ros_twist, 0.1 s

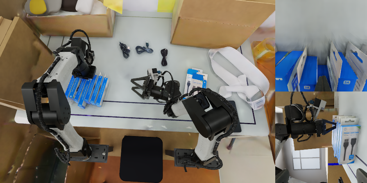R 315 50 128, 26 96 -1, -2 -1 -100, 94. L 376 293 61, 6 2 -100, -15 -99 -3, 0. Camera 45 20 817, 33 1 -94, 5 -100 0

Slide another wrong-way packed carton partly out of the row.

right_twist: {linear: {x: -0.009, y: 0.008, z: 0.010}, angular: {x: 0.04, y: -0.01, z: 0.05}}
right_gripper: {position: 0.094}
left_twist: {linear: {x: -0.026, y: 0.010, z: 0.103}, angular: {x: 0.04, y: -0.27, z: -0.02}}
left_gripper: {position: 0.000}
